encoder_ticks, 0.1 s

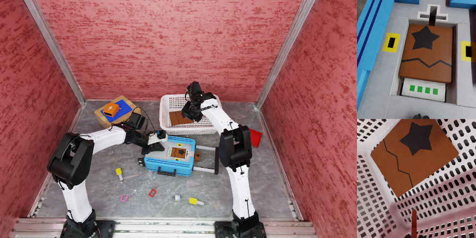R joints 20 129 120 -53 -5 51, 514 -102 135, 41 23 -88, -40 -82 -41, 3. L joints -23 109 69 -25 45 56, 334 29 94, 0 -77 -64, -100 1 -1, 0. Camera -135 -45 882, 64 -1 -77, 1 -100 1
2275,3518,3409,1450,1990,2628,3,1787,3285,2838,1767,2556,2687,0

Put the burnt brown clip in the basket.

2274,3541,3424,1448,1987,2641,28,1787,3307,2830,1737,2530,2686,0
